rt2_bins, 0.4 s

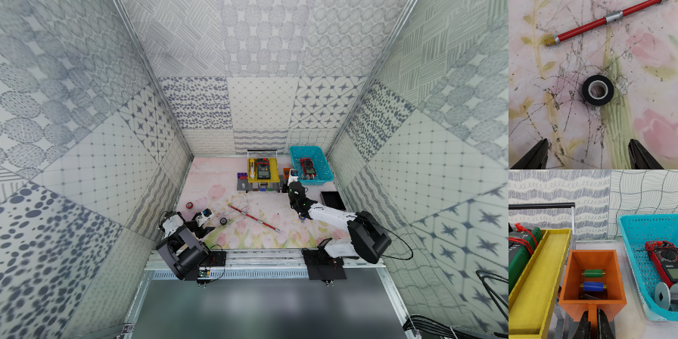R 384 -153 186, 96 1 -28, 0 -100 -2, 6. L 165 306 65, 38 -59 -71, -83 -56 3, 69. Camera -113 57 887, 63 -1 -77, -1 -100 0

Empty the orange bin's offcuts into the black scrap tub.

0 107 92 161 127 129 91 255 129 128 129 128 127 128 63
